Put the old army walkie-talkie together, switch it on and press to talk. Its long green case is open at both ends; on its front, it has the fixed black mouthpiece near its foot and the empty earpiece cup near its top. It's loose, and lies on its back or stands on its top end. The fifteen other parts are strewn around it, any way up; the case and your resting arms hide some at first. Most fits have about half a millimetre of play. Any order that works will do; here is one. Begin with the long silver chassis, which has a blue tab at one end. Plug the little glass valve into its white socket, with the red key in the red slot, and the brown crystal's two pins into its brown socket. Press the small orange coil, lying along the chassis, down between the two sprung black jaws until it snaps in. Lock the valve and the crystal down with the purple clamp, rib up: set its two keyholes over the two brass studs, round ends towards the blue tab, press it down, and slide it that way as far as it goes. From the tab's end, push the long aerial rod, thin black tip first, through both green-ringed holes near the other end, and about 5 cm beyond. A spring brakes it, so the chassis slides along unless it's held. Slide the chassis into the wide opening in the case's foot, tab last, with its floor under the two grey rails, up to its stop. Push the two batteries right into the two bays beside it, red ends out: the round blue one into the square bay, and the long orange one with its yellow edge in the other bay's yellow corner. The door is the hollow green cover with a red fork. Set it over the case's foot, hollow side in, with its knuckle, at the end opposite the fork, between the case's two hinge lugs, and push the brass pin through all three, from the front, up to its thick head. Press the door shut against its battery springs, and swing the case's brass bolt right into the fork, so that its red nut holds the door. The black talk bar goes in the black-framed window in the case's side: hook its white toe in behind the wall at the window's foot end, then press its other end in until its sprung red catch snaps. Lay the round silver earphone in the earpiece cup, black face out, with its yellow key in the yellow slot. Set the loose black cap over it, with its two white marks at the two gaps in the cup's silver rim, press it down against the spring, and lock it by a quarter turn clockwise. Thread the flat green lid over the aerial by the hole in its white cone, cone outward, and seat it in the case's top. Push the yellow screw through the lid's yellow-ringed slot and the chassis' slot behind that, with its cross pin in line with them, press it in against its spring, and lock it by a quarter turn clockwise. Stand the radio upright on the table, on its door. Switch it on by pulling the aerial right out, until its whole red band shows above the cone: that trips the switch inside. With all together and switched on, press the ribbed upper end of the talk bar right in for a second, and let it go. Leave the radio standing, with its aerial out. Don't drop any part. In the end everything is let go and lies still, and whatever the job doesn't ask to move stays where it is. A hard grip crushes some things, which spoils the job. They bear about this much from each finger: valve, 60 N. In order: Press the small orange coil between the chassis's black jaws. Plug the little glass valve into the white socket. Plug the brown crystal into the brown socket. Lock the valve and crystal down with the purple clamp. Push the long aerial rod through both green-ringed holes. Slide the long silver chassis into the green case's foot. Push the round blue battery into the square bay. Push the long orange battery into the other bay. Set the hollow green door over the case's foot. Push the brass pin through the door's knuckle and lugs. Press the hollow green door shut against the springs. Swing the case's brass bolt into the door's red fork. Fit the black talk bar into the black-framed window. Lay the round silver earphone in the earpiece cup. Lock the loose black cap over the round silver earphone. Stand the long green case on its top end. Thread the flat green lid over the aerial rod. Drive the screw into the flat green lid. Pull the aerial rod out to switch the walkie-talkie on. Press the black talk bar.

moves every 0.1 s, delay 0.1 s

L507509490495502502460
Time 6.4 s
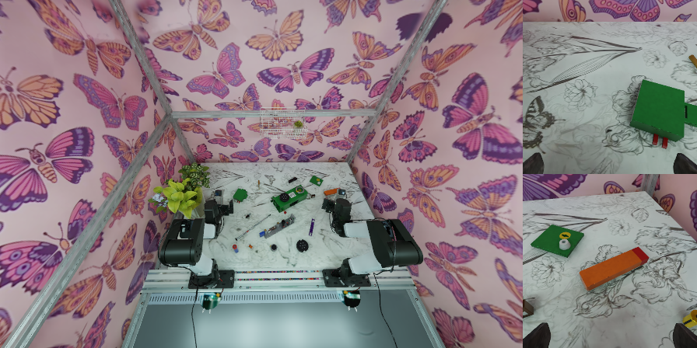C550 R606703374527541587596493474093 L446704374507542590600499492093

L515518479489505504460
L517521475487506505479
L520519469484507507500
L521518464481507508500
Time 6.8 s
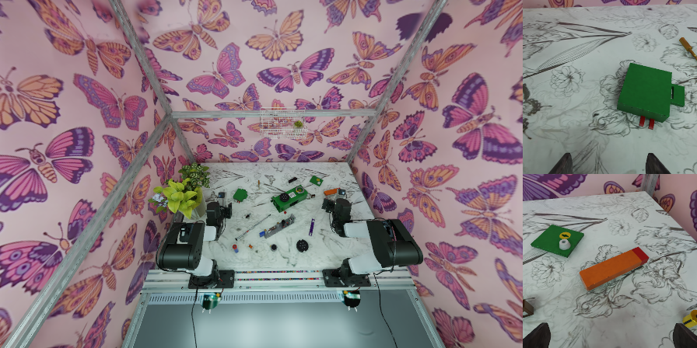C550 R606703374527541587596493474093 L451707369511550586599501487053

L516515469483506507500
L515514465480505508500
L515515461477505509500
L514509469481505508500
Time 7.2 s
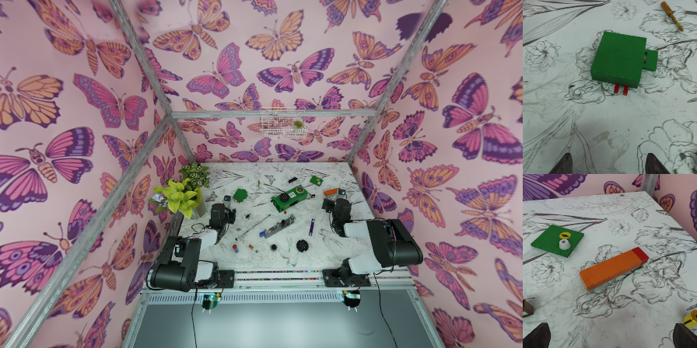C550 R606703374527541587596493474093 L458709359514564576597504478053

L513504468481505508500
L513507463478505509500
L511505468482504508500
L513503465481504508500
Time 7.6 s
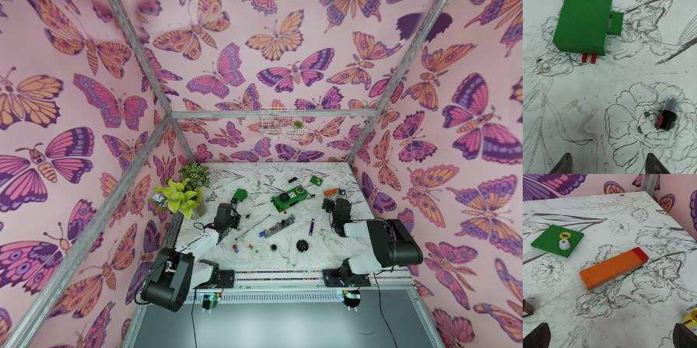C550 R606703374527541587596493474093 L465708351516576564595507468053

L512504461479503509500
L510502468482503507500
L510500466482503508500
L510500462480503509500
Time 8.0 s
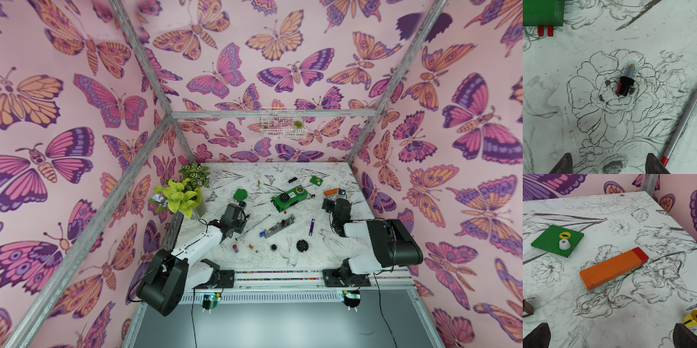C550 R606703374527541587596493474093 L470708343514586549592507461053

L510499468483502508500
L510500466482502508500
L509503461479503510500
L507502467482502508500
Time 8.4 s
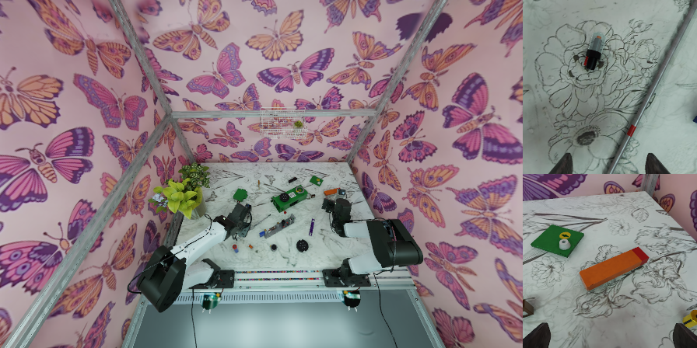C550 R606703374527541587596493474093 L477707334512593535588506453053

L508500467482503508500
L507500466482502508500
L510499466482503508500
L505499474486501506500
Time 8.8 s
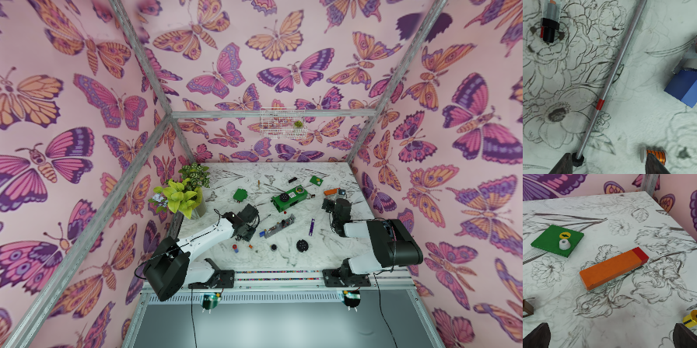C550 R606703374527541587596493474093 L482707327507598520585505447053

L501499477488500506500
L500499478489500506500
L502498478489501506500
L501498480490501505500
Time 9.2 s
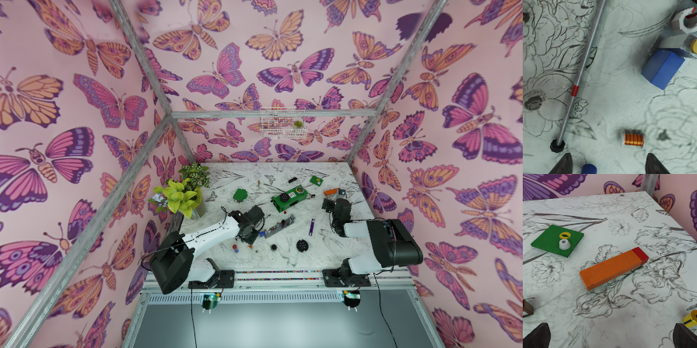C550 R606703374527541587596493474093 L485706322504599513584503445053

L500498482490501505500
L500498483491501505500
L500498484491501505500
L500498484492500504500
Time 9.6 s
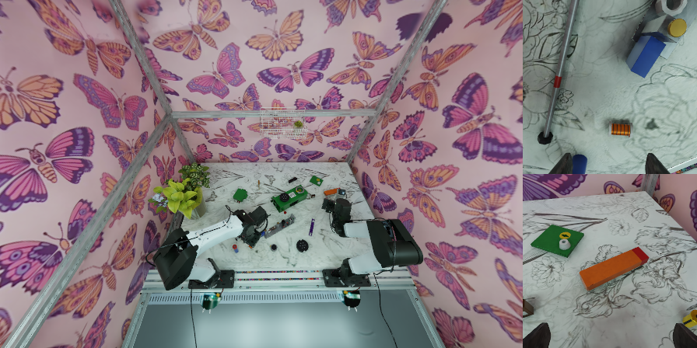C550 R606703374527541587596493474093 L486706320502600508582502443053

L498498486493500504500
L497498488494499504500
L496498491495499504500
L496499492495499503500
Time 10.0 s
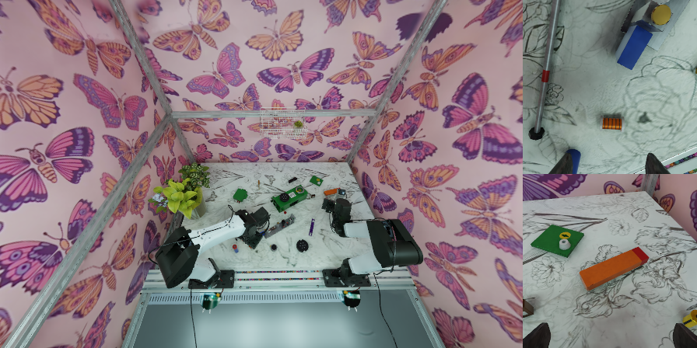C550 R606703374527541587596493474093 L487706318502600505582501443053

L496499493496499503500
L495499493496499503500
L496499494497500503500
L497499496498500502500
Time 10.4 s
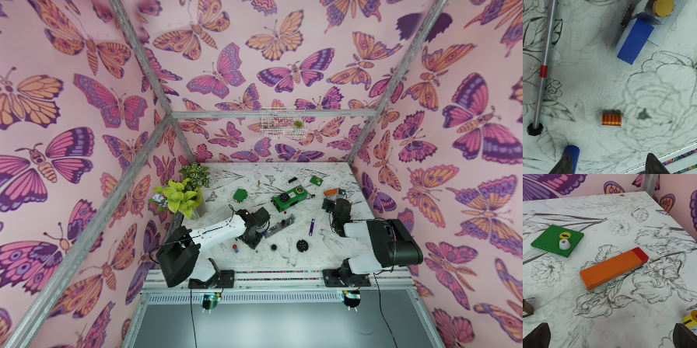C550 R606703374527541587596493474093 L486706317500600502582501443053

L498499497
L499500499
hold
hold
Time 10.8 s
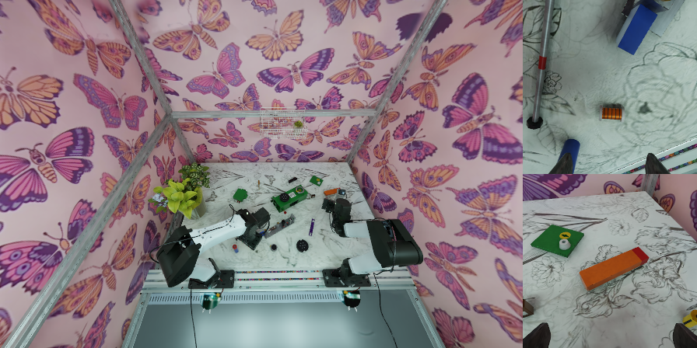C550 R606703374527541587596493474093 L486706316499600501582502443053

hold
L502511500500502499500
L503519500500504499500
L502521500500504499500
L501522499500505499500
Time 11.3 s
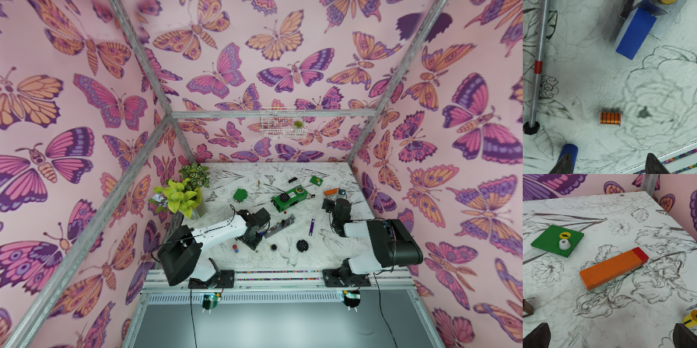C550 R606703374527541587596493474093 L486709316498600500582501442053

L502520501501504498500
L502519501501504498500
L501516500501504499500
L501514500501503499500
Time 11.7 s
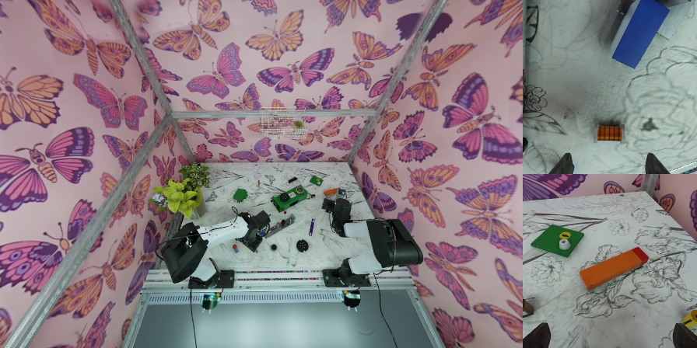C550 R606703374527541587596493474093 L486714316499600500580501441053

L501513500501503499500
L499514500
L499515500
L499514499
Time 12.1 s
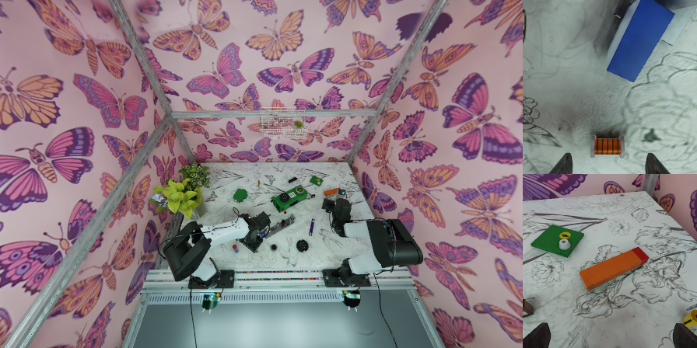C550 R606703374527541587596493474093 L487716316500600501580501440053

L499510499
L498507499
L498505499
L497505499
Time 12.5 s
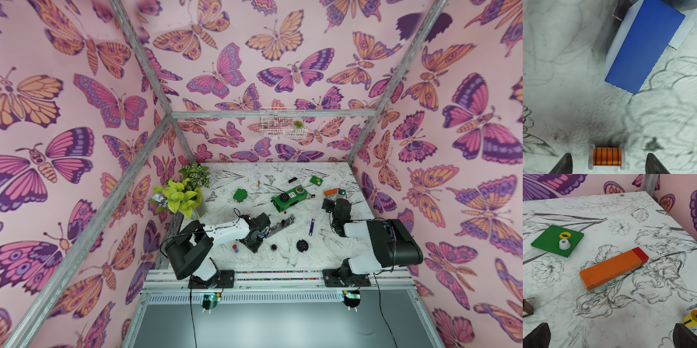C550 R606703374527541587596493474093 L487718316500600501580501440053

L497505498
L497505498
L497504499
L499502500
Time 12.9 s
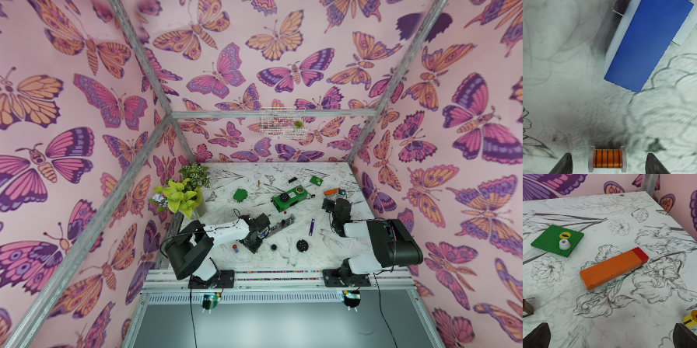C550 R606703374527541587596493474093 L487719316500600501579501439053

hold
hold
hold
hold
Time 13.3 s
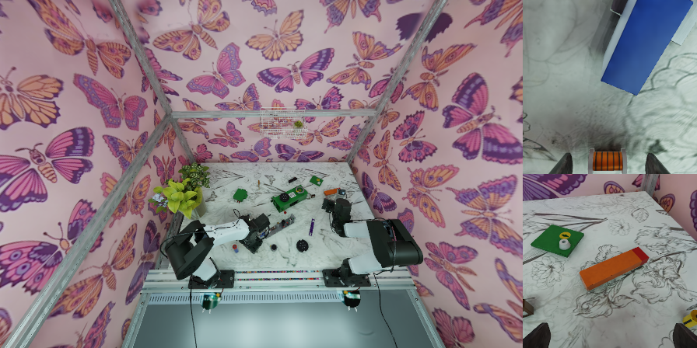C550 R606703374527541587596493474093 L487719316500600501579501438053

L499500500500499500460
L499500501500499500460
L499500501500499500467
L500500501500499500476
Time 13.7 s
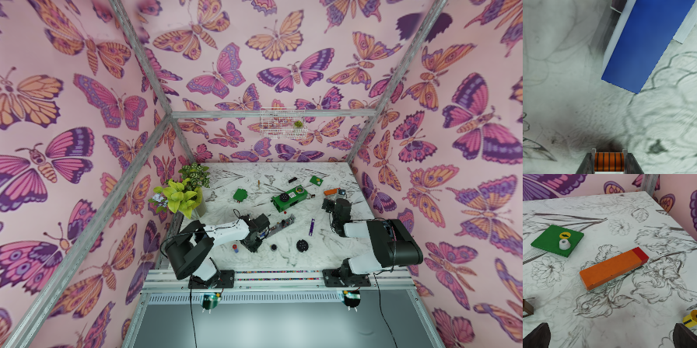C550 R606703374527541587596493474093 L487719316500600501579501438025

L500500501500499500476
L500500501500499500476
L503484502500497500490
L507468504500495500490
L515451510500490500490
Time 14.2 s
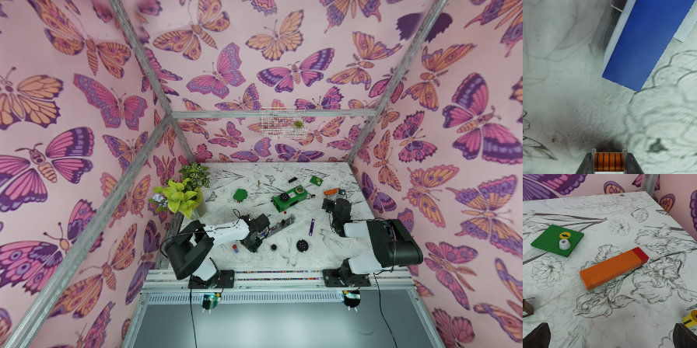C550 R606703374527541587596493474093 L487717316499600500579501439025

L520442513500486499490
L520444514499481501490
L517452511497478503490
L517466510496476505490
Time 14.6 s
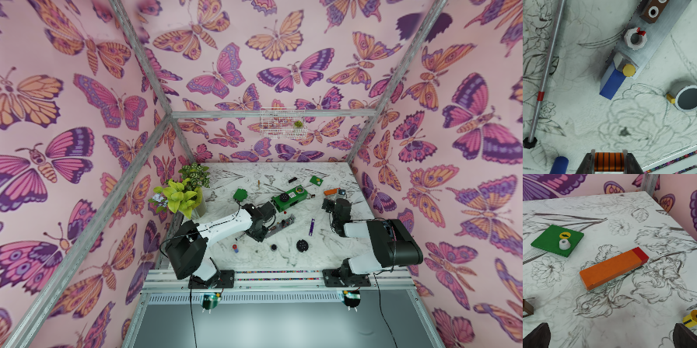C550 R606703374527541587596493474093 L496699324504600504588499452025

L518474509495475505490
L520482510496474504490
L523485513497474503490
L524488514498473502490
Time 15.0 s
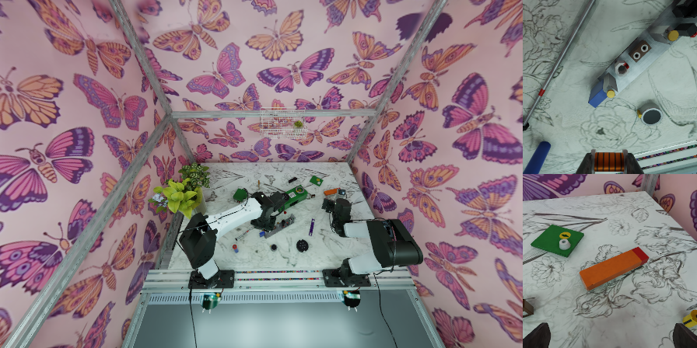C550 R606703374527541587596493474093 L504692330501600502597499475025

L526489515498473502490
L526489516498473502490
L526489516498473502490
L526494515498473502490
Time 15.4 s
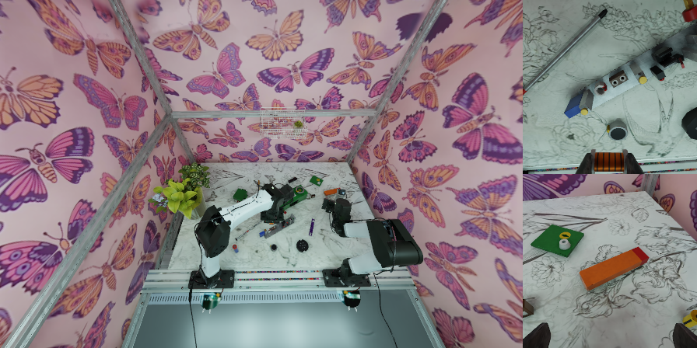C550 R606703374527541587596493474093 L514690337501600502600499500025

L525499514498473502490
L525510513498473502490
L525518514498473502490
L517515508498480502490
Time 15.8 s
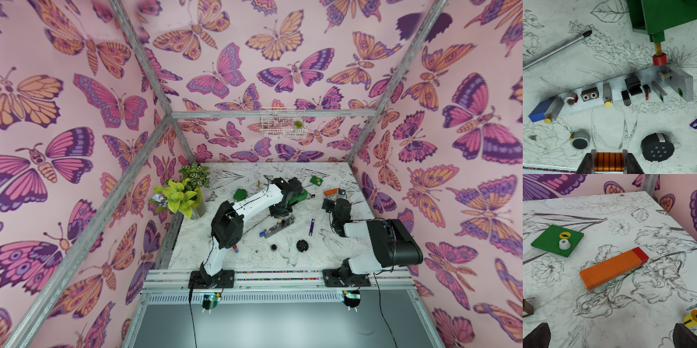C550 R606703374527541587596493474093 L522691343501600501597498522025

L515519507499483502490
L514520506499486501490
L515520507500488500490
L514521506501490500490
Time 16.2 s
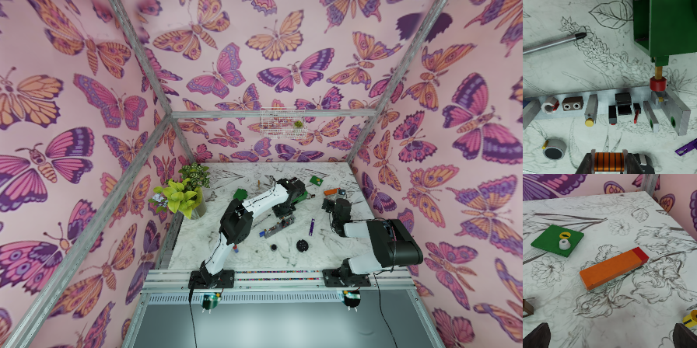C550 R606703374527541587596493474093 L527700346499600499592502540025

L513518505501492499490
L511515504501494499490
L509514502501495500490
L507513500500496500490
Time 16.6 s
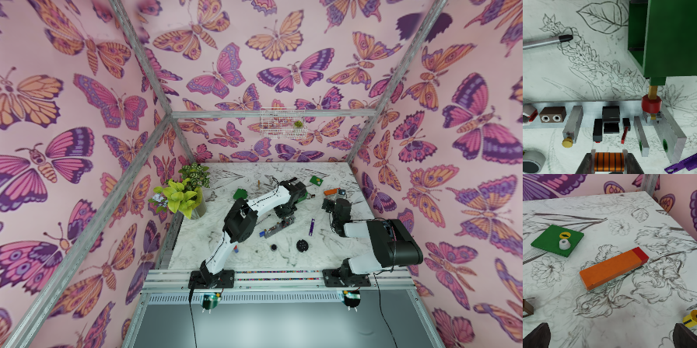C550 R606703374527541587596493474093 L529704348500600500589500546025

L505513499
L503513497
L502515496
L501515496
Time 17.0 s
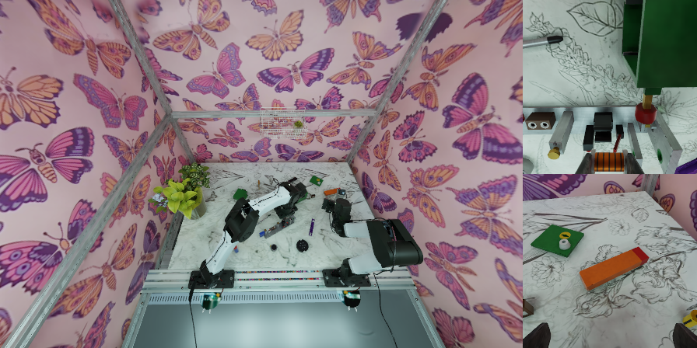C550 R606703374527541587596493474093 L530707349501600501588499548025

L502513496
L501510496
L501507496
L501506495
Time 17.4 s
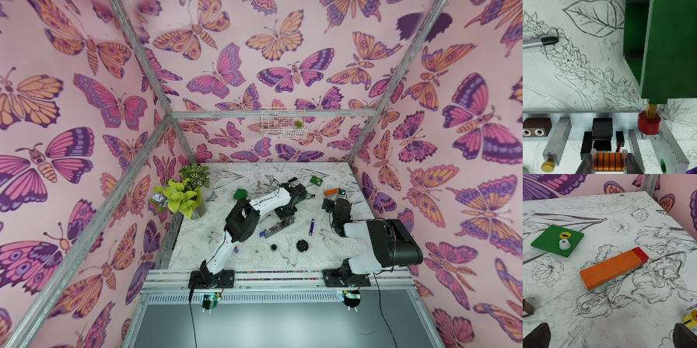C550 R606703374527541587596493474093 L530708349501600501588499548025

L500505495
L500505495
L500505496
L499504497
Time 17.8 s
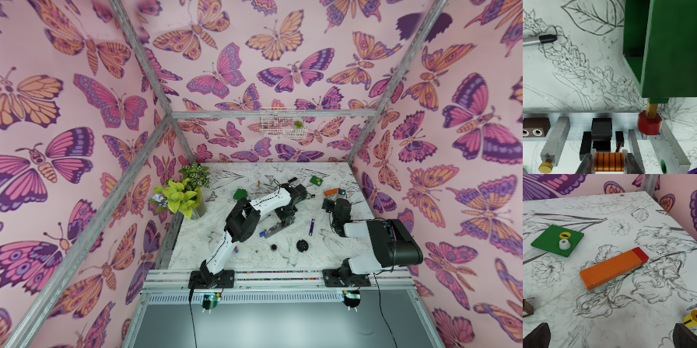C550 R606703374527541587596493474093 L531709348501600500588499548025

L499502498
hold
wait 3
L496495498500501501490
L494491496499501502490
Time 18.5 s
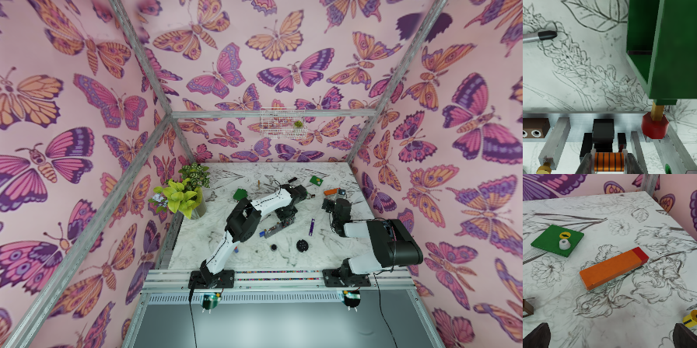C550 R606703374527541587596493474093 L531710348500600499588501548025

L495494497
L498497499
L500497501
L501500502
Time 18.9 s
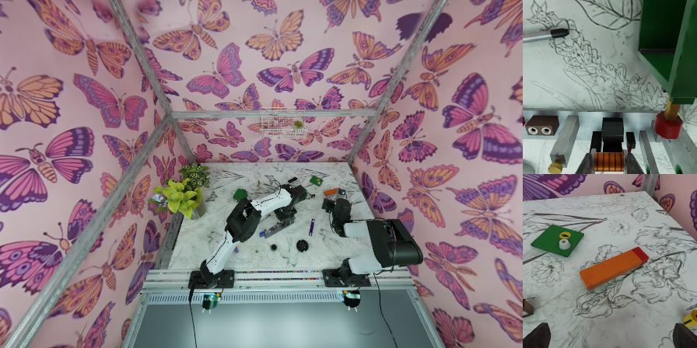C550 R606703374527541587596493474093 L529710347498600498588503548025

L501503502
L501503502
L502502502
L503500503502501498490
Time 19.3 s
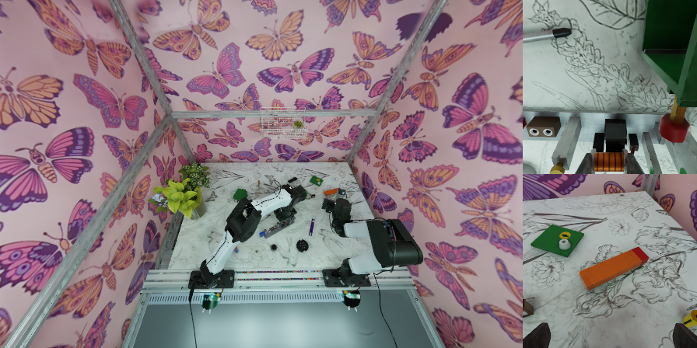C550 R606703374527541587596493474093 L529711346497600497588504548025

L503500503
L503500503
L503499502
L502498502
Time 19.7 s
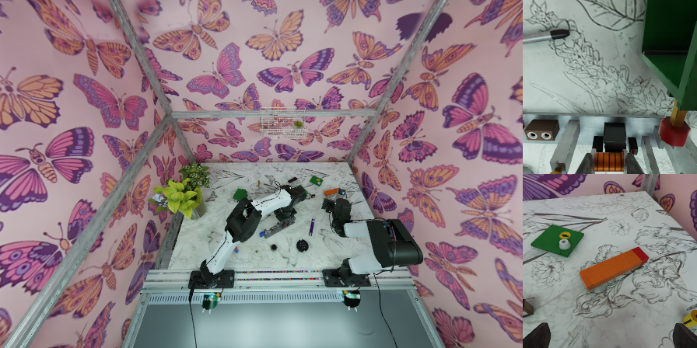C550 R606703374527541587596493474093 L529711347497600498588503548025

L502498502
L502498502
L502497502
L501497501
